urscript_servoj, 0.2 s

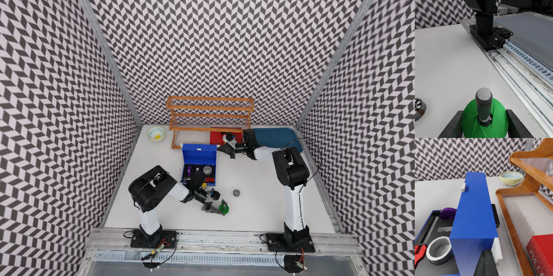R joints 19 125 77 17 -61 -28, 438 4 121, 10 96 -25, 99 -10 -1, 0. L joints -41 103 29 27 65 45, 130 -9 62, -38 -88 -30, -92 39 0, 47. Camera -139 46 908, 64 3 -77, 3 -100 -1
servoj([0.3302, 2.1883, 1.3524, 0.2967, -1.0697, -0.4930]) # right
rq_move(255) # right
servoj([-0.7124, 1.8040, 0.5078, 0.4662, 1.1269, 0.7878]) # left
rq_move(125) # left

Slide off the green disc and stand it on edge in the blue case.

servoj([-0.7115, 1.6166, 0.5679, 0.2033, 1.1262, 0.7869]) # left
rq_move(156) # left
